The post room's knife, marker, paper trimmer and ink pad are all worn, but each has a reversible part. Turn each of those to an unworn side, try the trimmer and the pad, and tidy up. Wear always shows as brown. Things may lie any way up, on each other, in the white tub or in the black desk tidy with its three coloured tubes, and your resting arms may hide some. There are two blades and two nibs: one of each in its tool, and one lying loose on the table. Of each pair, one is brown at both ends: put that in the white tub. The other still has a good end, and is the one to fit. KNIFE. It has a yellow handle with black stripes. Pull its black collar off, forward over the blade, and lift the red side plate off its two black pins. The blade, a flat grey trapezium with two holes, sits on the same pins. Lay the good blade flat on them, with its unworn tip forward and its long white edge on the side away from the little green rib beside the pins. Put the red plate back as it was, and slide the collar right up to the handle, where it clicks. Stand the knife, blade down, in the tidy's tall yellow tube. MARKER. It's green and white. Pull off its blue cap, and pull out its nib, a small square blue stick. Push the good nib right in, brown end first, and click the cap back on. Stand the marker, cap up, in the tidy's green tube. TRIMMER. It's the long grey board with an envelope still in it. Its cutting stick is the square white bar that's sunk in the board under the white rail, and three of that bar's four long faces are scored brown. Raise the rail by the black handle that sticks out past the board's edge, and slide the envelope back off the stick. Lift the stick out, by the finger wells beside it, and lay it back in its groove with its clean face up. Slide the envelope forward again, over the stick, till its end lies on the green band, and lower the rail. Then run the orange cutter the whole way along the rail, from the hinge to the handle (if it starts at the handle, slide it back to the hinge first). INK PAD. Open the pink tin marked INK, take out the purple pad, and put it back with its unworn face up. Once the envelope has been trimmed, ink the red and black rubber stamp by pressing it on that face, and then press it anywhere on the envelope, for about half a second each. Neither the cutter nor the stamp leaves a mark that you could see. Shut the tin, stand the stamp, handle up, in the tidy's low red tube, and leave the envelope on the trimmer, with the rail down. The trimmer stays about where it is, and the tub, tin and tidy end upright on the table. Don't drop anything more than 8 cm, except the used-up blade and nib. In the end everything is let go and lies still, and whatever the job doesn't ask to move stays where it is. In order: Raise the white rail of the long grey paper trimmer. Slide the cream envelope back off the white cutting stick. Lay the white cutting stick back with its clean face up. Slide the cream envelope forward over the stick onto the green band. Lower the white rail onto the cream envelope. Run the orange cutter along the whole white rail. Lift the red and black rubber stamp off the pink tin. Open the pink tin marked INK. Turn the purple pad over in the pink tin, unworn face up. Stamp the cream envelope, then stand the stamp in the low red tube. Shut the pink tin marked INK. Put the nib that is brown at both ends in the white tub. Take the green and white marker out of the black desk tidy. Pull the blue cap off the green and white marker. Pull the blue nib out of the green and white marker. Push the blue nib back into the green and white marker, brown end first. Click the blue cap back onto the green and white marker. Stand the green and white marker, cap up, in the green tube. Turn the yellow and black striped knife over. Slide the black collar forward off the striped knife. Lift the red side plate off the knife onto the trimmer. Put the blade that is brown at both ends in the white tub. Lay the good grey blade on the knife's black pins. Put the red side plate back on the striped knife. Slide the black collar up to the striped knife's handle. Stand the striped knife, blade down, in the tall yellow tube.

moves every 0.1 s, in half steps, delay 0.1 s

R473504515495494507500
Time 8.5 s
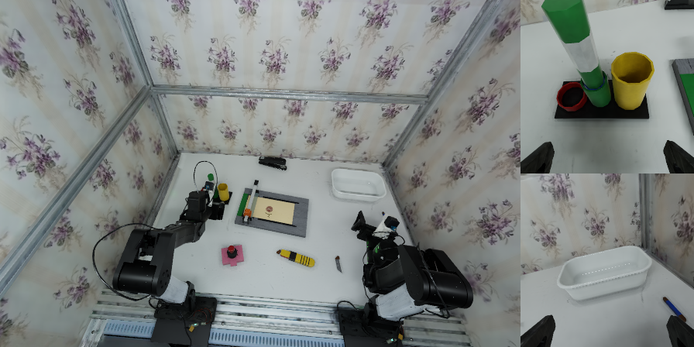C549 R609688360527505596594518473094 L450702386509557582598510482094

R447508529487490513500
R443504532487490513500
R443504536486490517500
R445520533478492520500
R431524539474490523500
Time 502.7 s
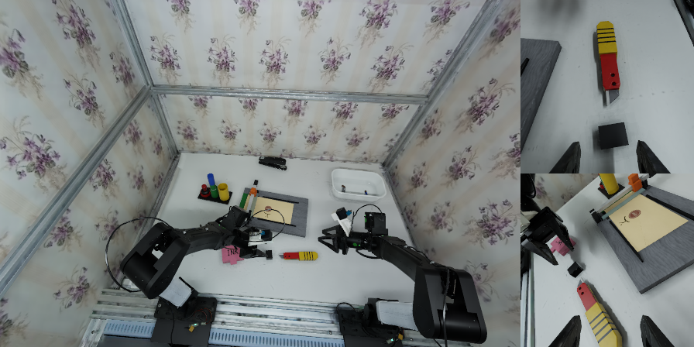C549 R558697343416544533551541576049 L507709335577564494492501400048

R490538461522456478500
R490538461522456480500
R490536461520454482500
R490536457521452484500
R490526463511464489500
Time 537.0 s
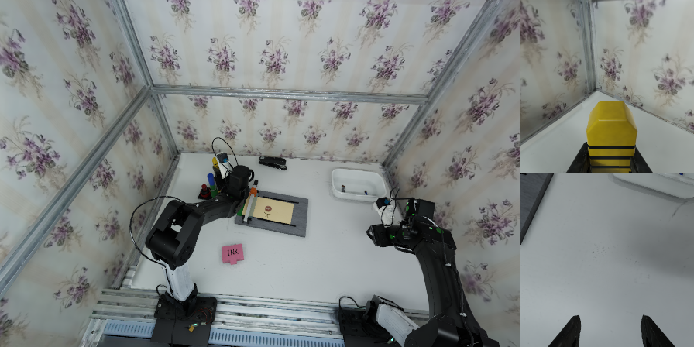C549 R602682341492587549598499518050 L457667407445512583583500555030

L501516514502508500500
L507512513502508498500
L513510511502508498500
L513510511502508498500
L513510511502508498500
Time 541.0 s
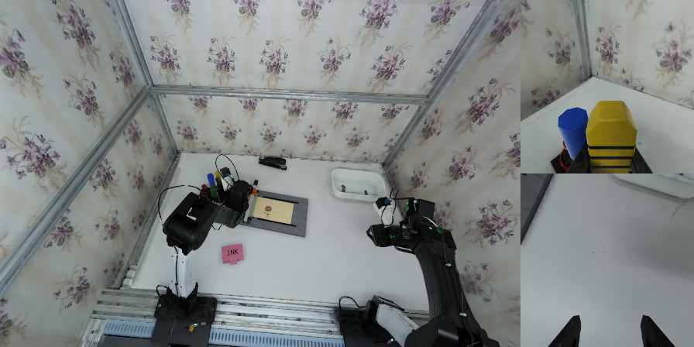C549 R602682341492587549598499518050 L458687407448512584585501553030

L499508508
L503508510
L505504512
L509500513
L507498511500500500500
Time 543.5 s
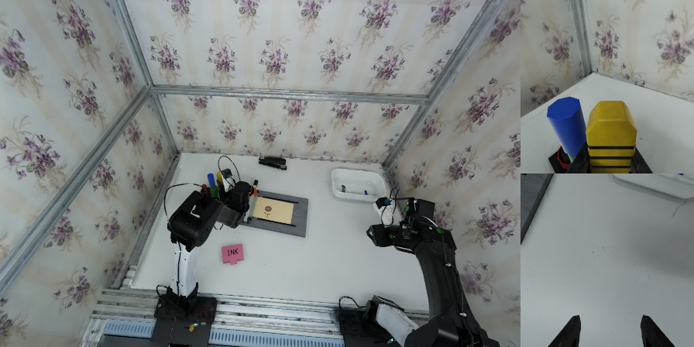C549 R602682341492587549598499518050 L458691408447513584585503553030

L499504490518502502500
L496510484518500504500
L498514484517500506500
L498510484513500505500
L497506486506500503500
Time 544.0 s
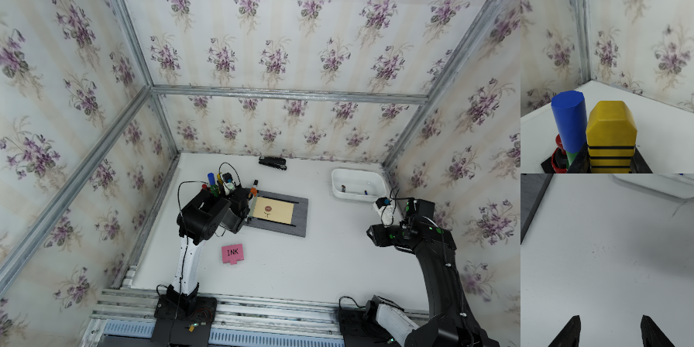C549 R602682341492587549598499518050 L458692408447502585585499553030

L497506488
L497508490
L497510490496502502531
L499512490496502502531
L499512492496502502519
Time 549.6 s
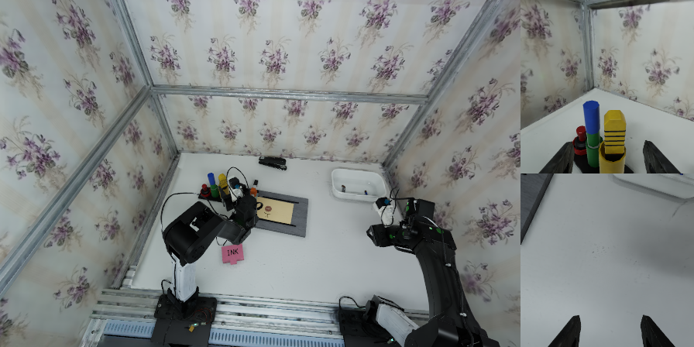C549 R602682341492587549598499518050 L467678391447500585585499553060

hold
hold
hold
hold
hold
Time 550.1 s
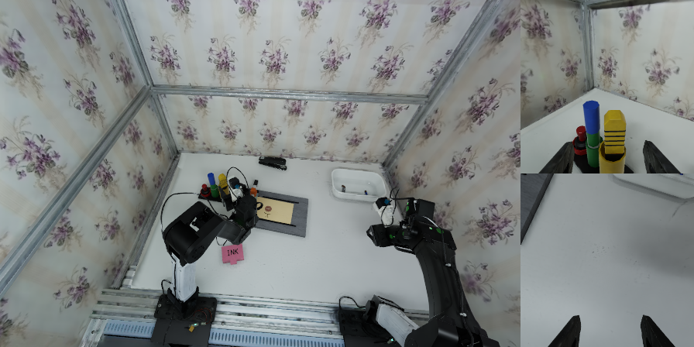C549 R602682341492587549598499518050 L467678391447500585585499553060

done
